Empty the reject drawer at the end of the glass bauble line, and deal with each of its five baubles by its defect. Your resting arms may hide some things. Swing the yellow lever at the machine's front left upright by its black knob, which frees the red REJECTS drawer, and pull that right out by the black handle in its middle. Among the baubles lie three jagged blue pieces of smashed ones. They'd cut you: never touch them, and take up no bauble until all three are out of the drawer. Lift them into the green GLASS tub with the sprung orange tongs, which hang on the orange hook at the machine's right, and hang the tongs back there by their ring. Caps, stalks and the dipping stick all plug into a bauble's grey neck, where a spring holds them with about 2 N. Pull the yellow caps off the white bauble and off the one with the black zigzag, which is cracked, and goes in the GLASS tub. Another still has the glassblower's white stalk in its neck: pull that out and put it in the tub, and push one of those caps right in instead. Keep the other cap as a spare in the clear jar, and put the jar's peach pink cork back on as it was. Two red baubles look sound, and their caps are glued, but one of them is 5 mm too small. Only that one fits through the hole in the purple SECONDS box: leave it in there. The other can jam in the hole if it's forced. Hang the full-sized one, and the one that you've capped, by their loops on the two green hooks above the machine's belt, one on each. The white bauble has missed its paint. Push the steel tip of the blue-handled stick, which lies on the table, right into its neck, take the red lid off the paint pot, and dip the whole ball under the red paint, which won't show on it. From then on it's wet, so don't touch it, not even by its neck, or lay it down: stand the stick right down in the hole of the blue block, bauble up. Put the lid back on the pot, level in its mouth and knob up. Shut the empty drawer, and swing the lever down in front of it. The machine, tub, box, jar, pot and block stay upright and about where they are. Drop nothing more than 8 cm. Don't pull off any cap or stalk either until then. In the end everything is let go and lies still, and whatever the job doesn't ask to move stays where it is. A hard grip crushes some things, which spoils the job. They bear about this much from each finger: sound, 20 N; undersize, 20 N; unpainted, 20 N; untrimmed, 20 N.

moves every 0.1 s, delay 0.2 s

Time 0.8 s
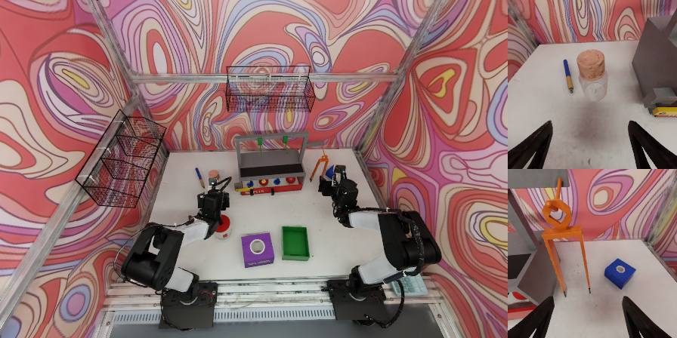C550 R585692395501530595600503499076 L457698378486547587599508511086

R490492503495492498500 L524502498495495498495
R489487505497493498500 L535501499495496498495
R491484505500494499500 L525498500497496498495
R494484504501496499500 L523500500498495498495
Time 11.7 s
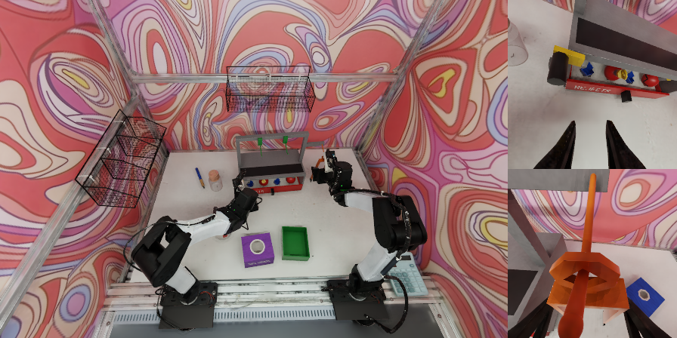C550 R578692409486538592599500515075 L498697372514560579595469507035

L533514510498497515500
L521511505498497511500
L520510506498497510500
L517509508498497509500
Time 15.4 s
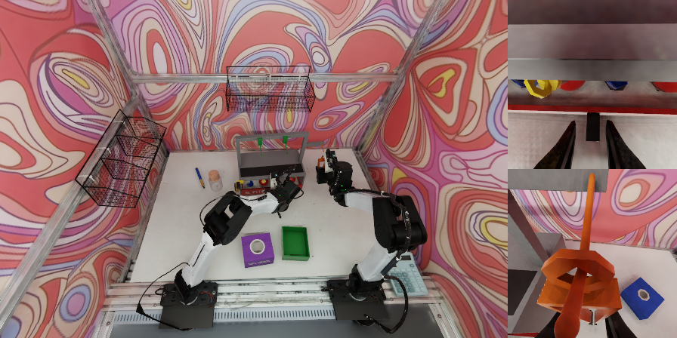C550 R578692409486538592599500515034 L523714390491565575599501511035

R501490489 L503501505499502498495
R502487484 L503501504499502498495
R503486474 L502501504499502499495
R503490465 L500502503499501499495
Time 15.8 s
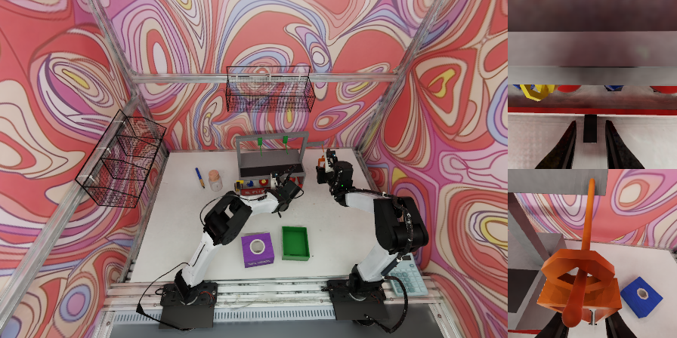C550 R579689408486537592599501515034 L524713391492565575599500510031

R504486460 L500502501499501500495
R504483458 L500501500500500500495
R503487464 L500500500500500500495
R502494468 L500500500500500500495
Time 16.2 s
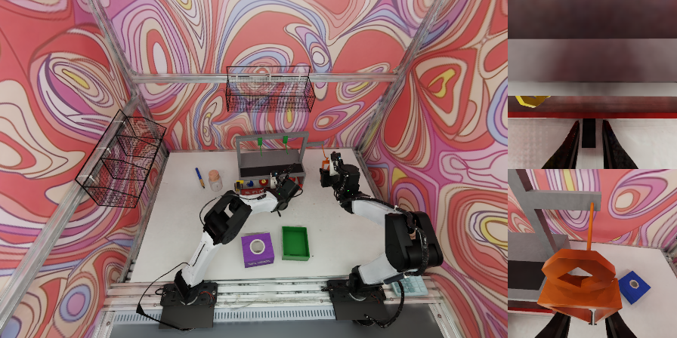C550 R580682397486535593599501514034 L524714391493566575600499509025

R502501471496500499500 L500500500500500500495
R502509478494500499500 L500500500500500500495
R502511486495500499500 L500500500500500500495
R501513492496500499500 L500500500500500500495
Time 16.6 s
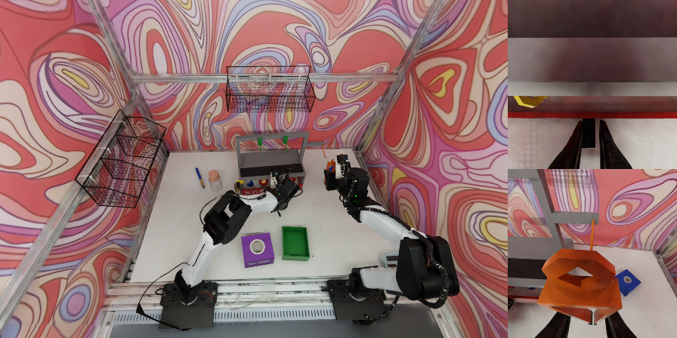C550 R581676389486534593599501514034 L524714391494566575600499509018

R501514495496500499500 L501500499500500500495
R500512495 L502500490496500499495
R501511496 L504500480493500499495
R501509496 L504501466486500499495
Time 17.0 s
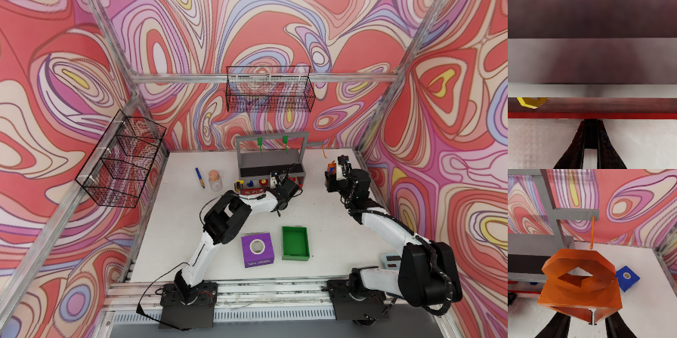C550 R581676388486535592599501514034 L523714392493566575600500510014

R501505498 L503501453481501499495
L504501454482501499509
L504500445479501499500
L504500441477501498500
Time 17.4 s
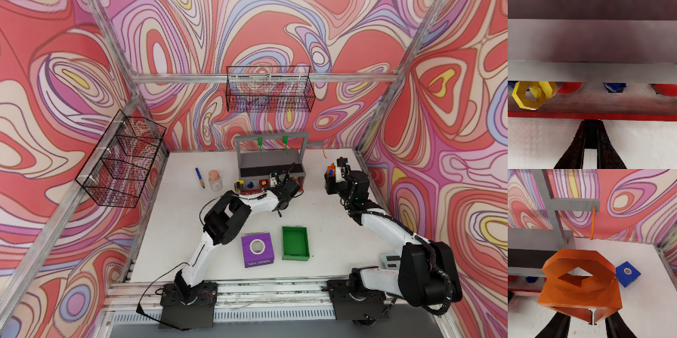C550 R581679387486538592599501515034 L524714387493572569599499511014

L503500449480501498500
L503499445479502498500
L504498442478501498500
L503497450481501498500
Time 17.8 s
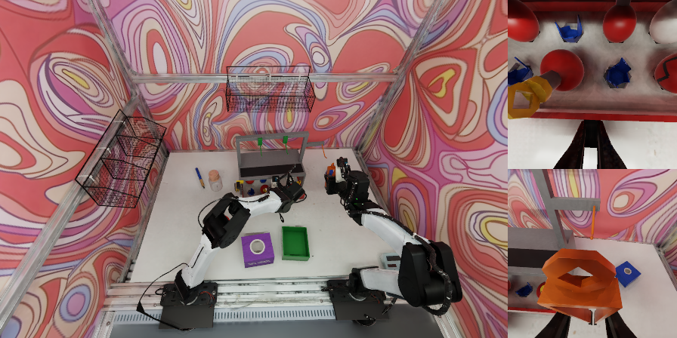C550 R581679387486538591599500515034 L525715376493582557599500512014

L504496445479501498500
L504496441478501497500
L503495450481501497500
L503495452483501497500
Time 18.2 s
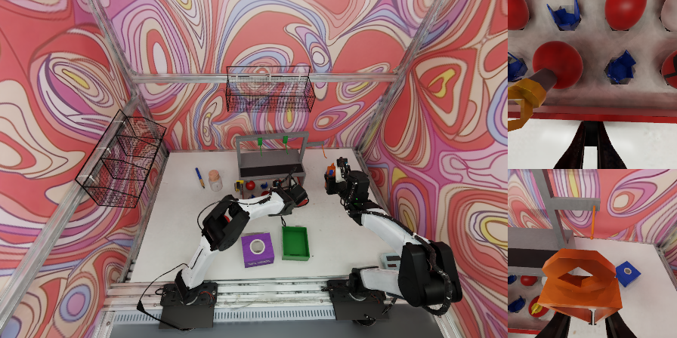C550 R581679387486538591599500515034 L526715366494589544599501512014

L503494456484501497500
L503494458486501498500
L503493458487501498500
L502493465490501498500
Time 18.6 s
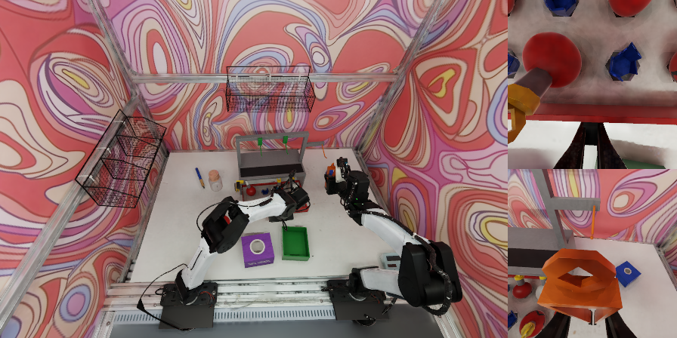C550 R581679387486538591599500515034 L527716357495594534599501512014

L501493472492501498500
L501493478493501498500
L501493482495501498500
L501492482495501498500
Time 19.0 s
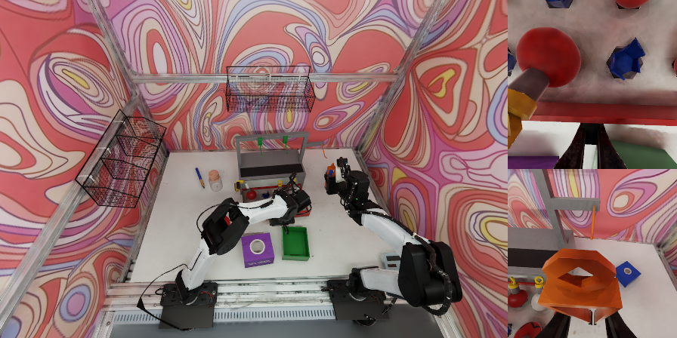C550 R581679387486538591599500515034 L527716353495596529599501512014

L500492484496501499500
L500493489498501499520
L499493497500500499520
L497496502501500500511
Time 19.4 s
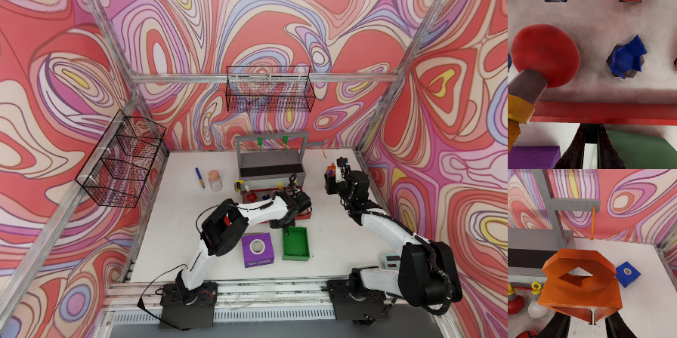C550 R581679387486538592599500515034 L528715348498597523599500510022

L493501506502498503500
L492505506501498504500
L493505506501499503500
L495493504502499503500
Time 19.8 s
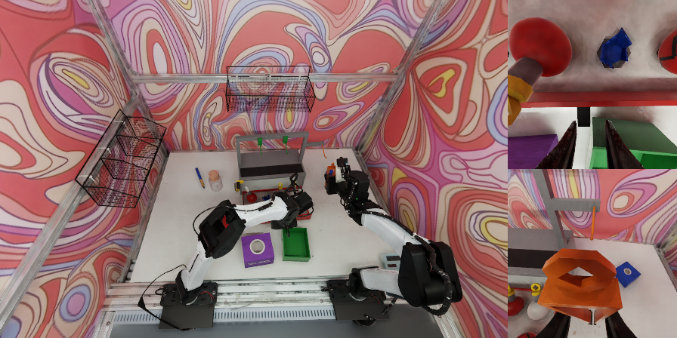C550 R581679387486538592599500515034 L529713347501597523600497509033

L496480501502499503500
L490467501506503501500
L486456504511507499500
L485459504511508498500
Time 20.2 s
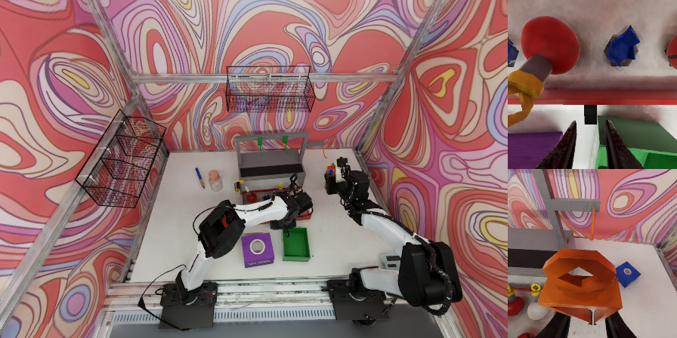C550 R581679387486538592599500515034 L528711346498597523600500509033

L480463507515512498500
L477471510517516498500
L472474512519519499500
L477470517521519497500
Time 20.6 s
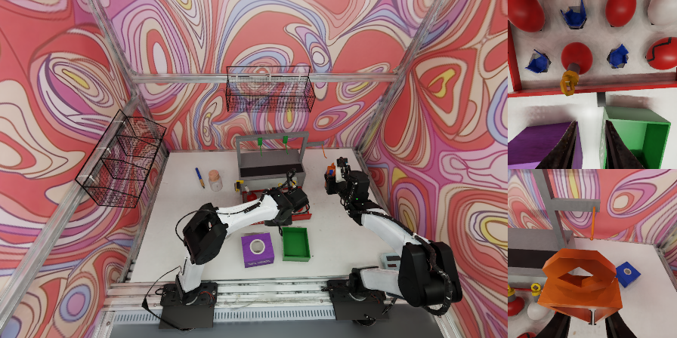C550 R581679387486538592599500515034 L520700345502594533600498500033

L489472521519515496500
L494475519517514496500
L496480517515512497500
L493483515514511498500
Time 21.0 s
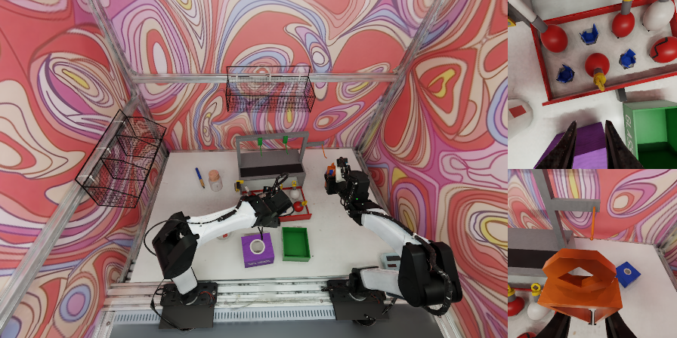C550 R581679387486538592599500515034 L511693346510589545599497484033

L495481514513509497500
L498481514512508496500
L500483513511507497500
L499485512510506497500
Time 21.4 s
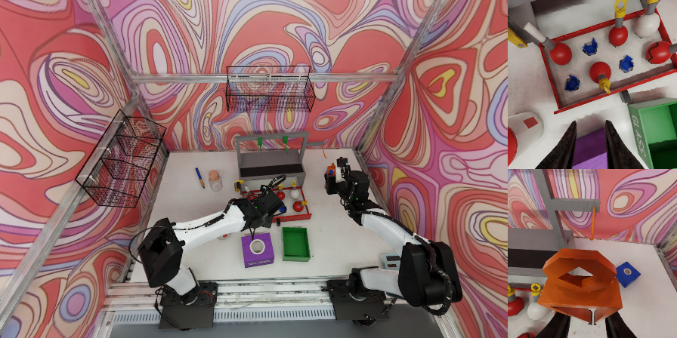C550 R581679387486538592599500515034 L507691347514585551597499475033

L499486511509506497500
L499486511509505497500
L501486510508505497500
L504488509507504497500
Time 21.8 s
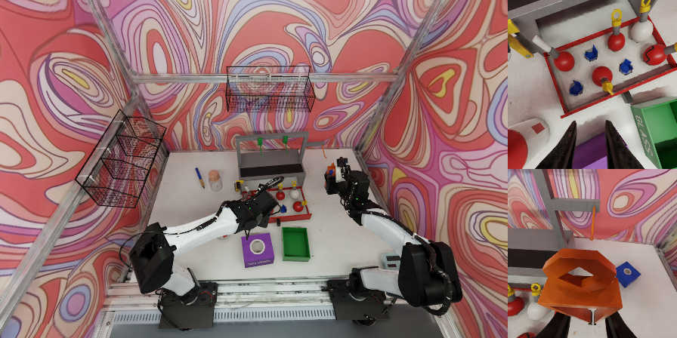C550 R581679387486538592599500515034 L505689348518582555595500470033

L505490509505502497500
L505491508504501497500
L505491508504501497500
L505491508504501496500
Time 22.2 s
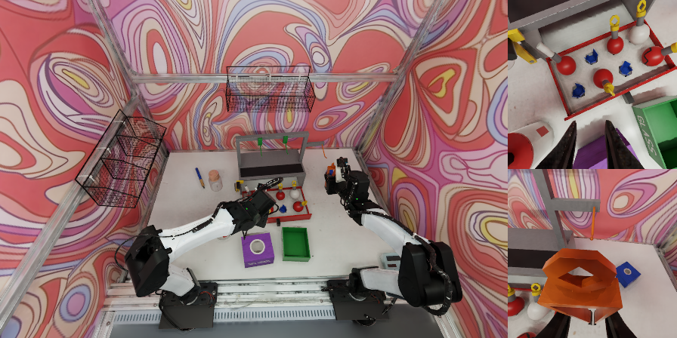C550 R581679387486538592599500515034 L504688349519581556595501467033

L505492507504501497500
L504494504503501497500
L503496502
hold
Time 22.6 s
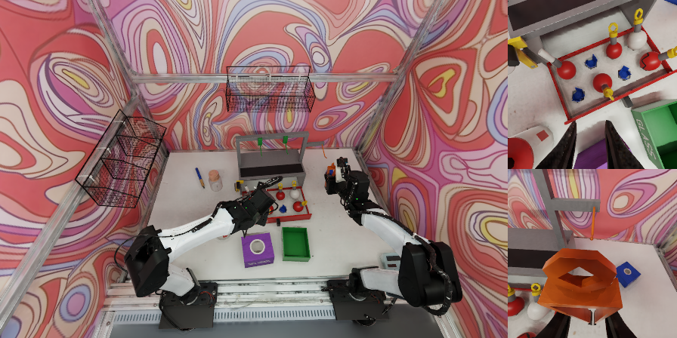C550 R581679387486538592599500515034 L505686350521579558594500467033

hold
L499502499
L499502499
L499502499
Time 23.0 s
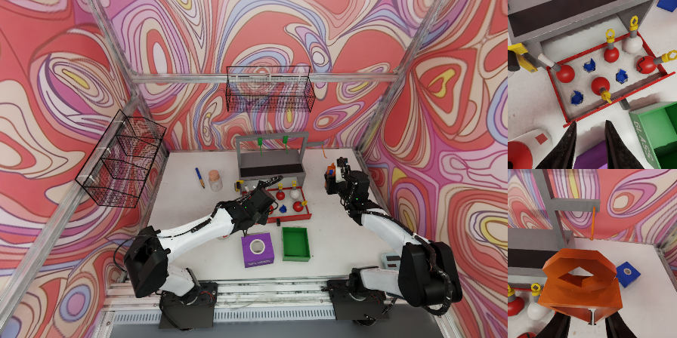C550 R581679387486538592599500515034 L506685351522577559594499466033

hold
hold
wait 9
R500500500500500500514 L492494507499497500500
R500500500500500500511 L484488514498495500500
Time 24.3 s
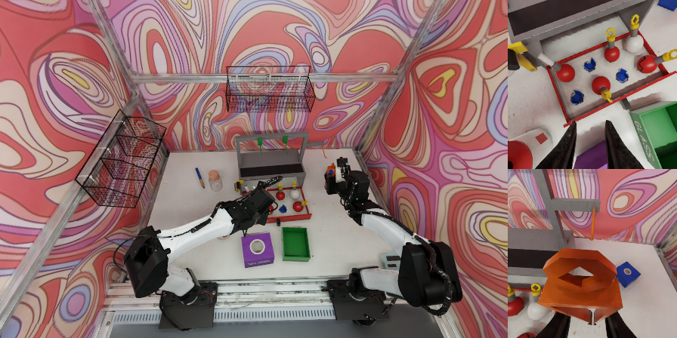C550 R581679387486538592599500515034 L506686351522577559594499466033

R500500500500500500505 L476482522498493500500
L475474526498493500500
L475472527498493499500
L483480518498496500500
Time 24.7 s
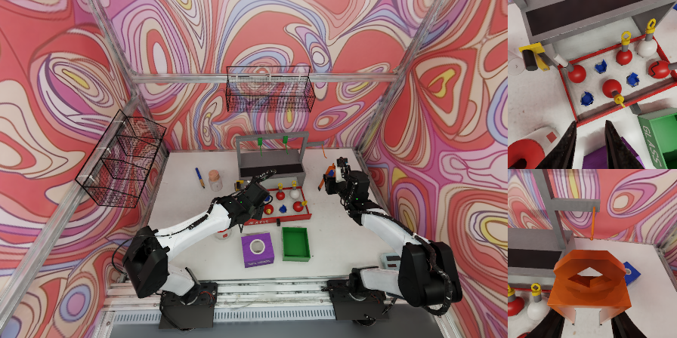C550 R581679387486538592599500515046 L498683357517579559597498475033

R492499498500498500500 L481488517497496501500
R484499496500496500500 L479493519496495502500
R478498494501494500500 L473491526496493502500
R481499495500495500500 L481494522497495501500
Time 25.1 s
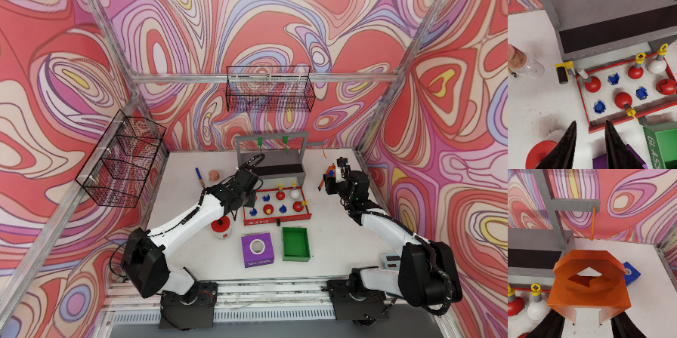C550 R580679387485537592599500516046 L490677364514579560598496482033

R475500493500493499500 L481499521496496501500
R466499492500491499500 L479502523495495501500
R456498489500489498500 L474502530495493501500
R468499491500492498500 L482501524496495501500
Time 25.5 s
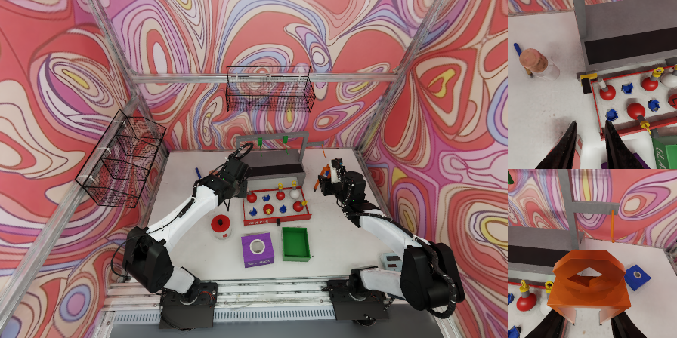C550 R571678385478536590597500524046 L481674371508580559600496491033

R470499491500492498500 L482502522496496501500
R468499492500492497500 L480502524496495501500
R459498489500490497500 L473503531496493501500
R468498492500492497500 L480504525496495501500
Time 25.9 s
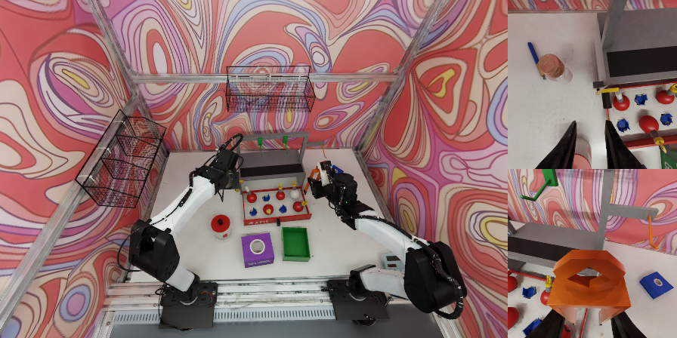C550 R561678382469536588594499533046 L474674378504582557600496499033

R469497494500493497500 L481505523496495500500
R467496496501492497500 L480504524496495500500
R457495494501490497500 L473503531496493500500
R466496497500492497500 L479504525496494501500
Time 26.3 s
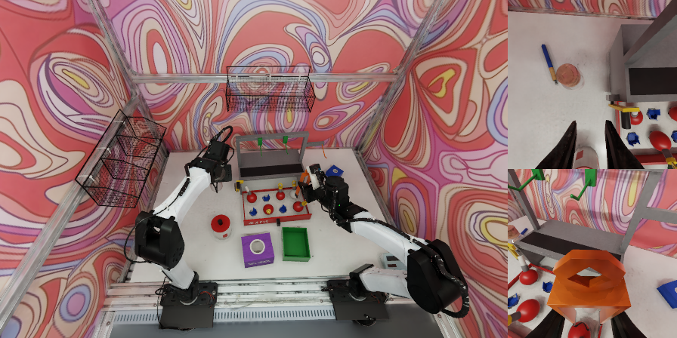C550 R548677377460536584590498544046 L464674387499583555600496509033

R466495497501492497500 L480506524496495501505
R465494497501492497500 L479508524495494500505
R457495494501489497500 L472507530495493500500
R466497496500492497500 L477508524496494500500
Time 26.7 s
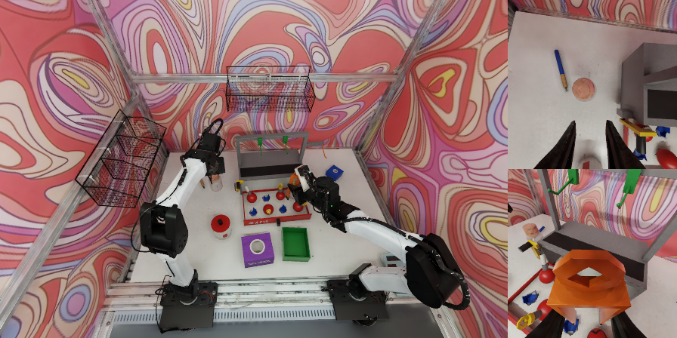C550 R537676375451536580584496553046 L456674396494584553598496517037

R466497496500492497500 L480515521495494500500
R462497495501491497500 L481519521495494500500
R455497493501489497500 L477522528495493500500
R464498495501491497500 L479521522496494500500
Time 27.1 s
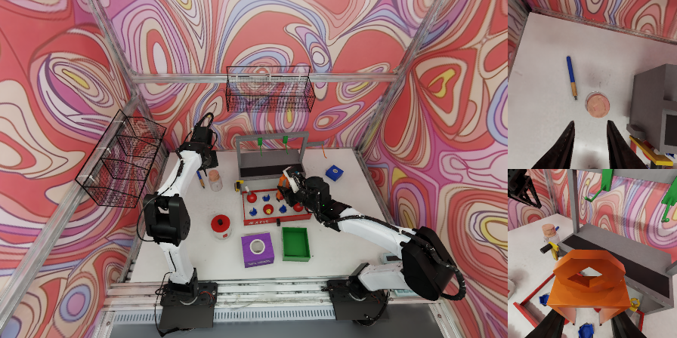C550 R525675372444536574578495562046 L447676404490586551597497525037

R465497496501491497500 L481526519496494500500
R462496495501490497500 L484529519496494500500
R453496492501488497500 L481534525497494500500
R462499493500490497500 L484530522498494500500
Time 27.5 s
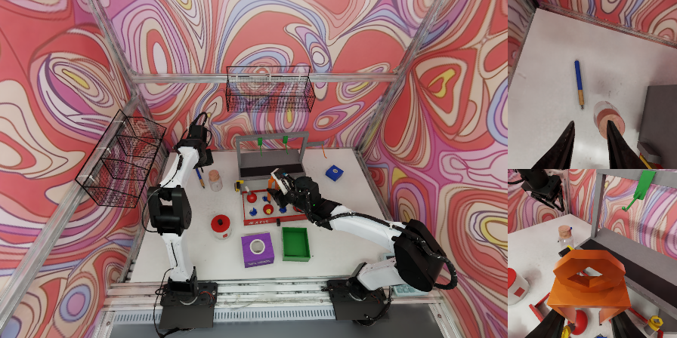C550 R515674370438537569572492569046 L440682409487587547595498531037

R467506493500491497500 L484532520498494500500
R469510493500491497500 L485531522500494500500
R465513492500490497500 L483532526501493500500
R469508493500491499500 L485530522500494500500
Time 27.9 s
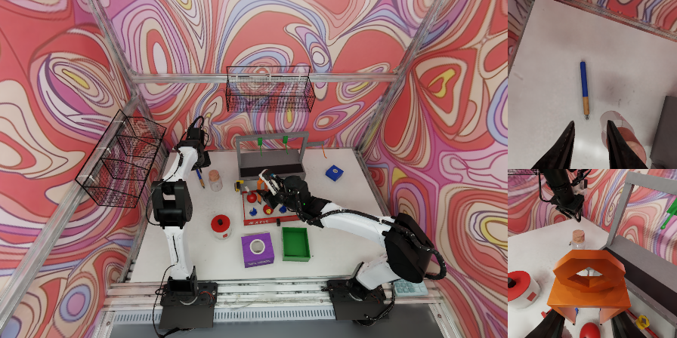C550 R505675367433538564566490575046 L434692414485589543593499536037

R478510497501494500500 L487526519500494500500
R485511500502496501500 L490521517501495500500
R488514500502497501500 L491517516501495500500
R490518498501497501500 L492517514501496500500
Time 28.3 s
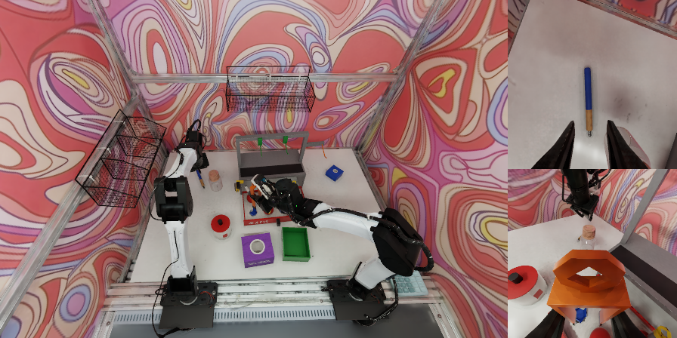C550 R500679366431540560562490578046 L430699418483590541592499540037

R492520497 L494514511500496501500
R493519497 L496511508
R493517497 L498509507
R493516497 L498508506
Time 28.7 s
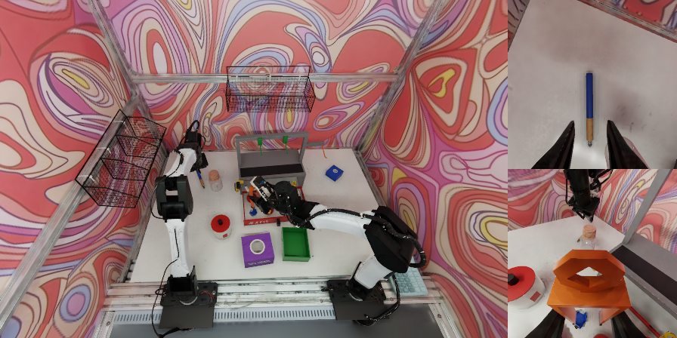C550 R498682366430538560562490578046 L428702420483590541591498542037

R493517497 L498508505
R494518497499497499500 L498508504
R494516496499497499500 L499506501
R494513496499497499500 L500502501
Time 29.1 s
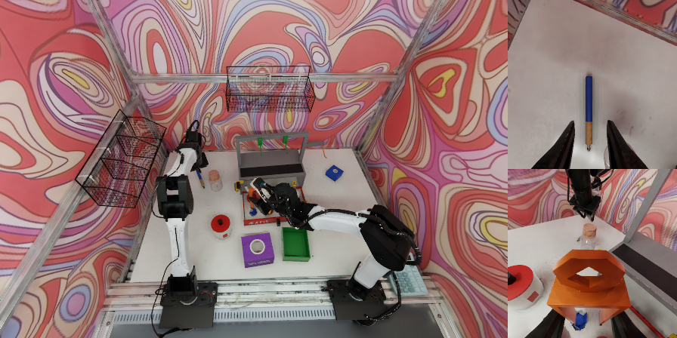C550 R498685366430537561562489578046 L428703422482589541590499543037

R494511496499497499500
R494510496499497498500
R495511496498498498500
R496510496498498498500
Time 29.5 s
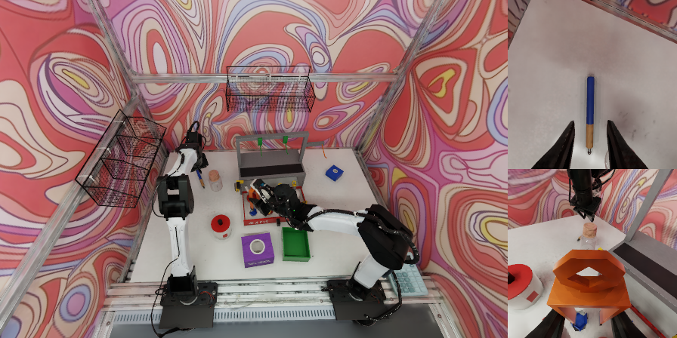C550 R498686366429537561562490578046 L427704422481589540590499544037

R497506498
R499503499
hold
hold
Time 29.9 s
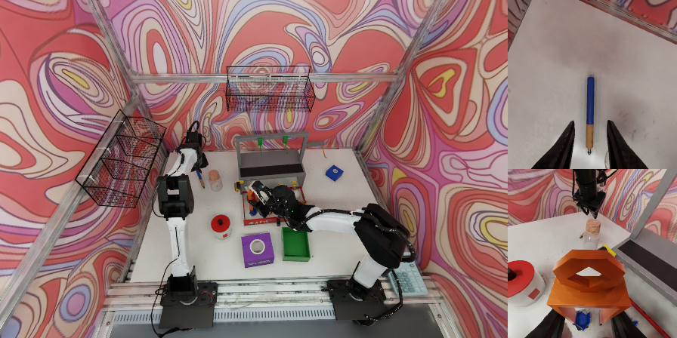C550 R497688366429539559560490579046 L427704422481589541590500544037

hold
R498504497 L498510504
R496507494 L495519509
R496512494 L493527513500501500500
R499513497 L492529514
